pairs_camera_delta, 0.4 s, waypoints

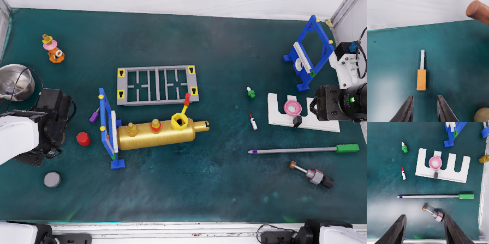R 310 -33 590, -5 4 100, 100 1 5, 52. L -413 63 702, -72 17 67, 17 -89 42, 28. Camera 724, 5 -44 -90

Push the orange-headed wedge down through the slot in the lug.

R: position x=+0 y=+0 z=+0 grip=+1 | L: position x=-2 y=+7 z=+0 rotation rx=-1.2 ry=-0.6 rz=+0.3 grip=+1
